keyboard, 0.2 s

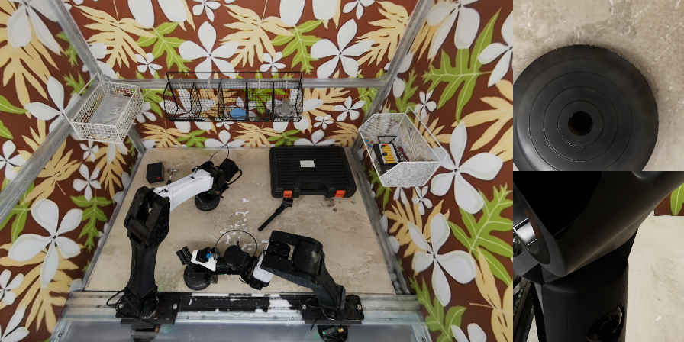R -232 794 216, -99 16 5, 5 -1 100, 59. L -210 812 513, -33 89 33, 68 -1 73, 79. Camera 889, -1 79 62, 100 2 0

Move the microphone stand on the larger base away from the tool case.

R> d6 f2 s1 l2 L> r1
